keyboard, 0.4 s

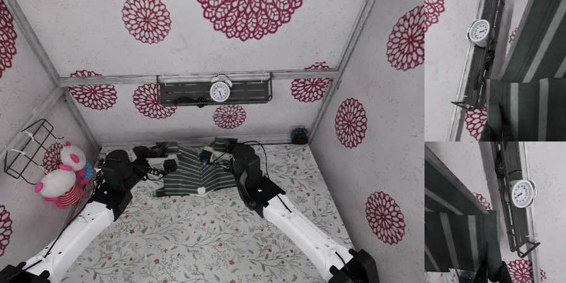R 50 540 505, -19 17 97, 20 -96 21, 11. L -177 545 500, 49 7 87, 22 95 -21, 11. Camera 887, -1 72 69, 100 2 0

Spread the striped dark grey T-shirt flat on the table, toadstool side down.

R> d1 f27 s38 k4 l1 x11 L> f27 s37 k4 j1 x11
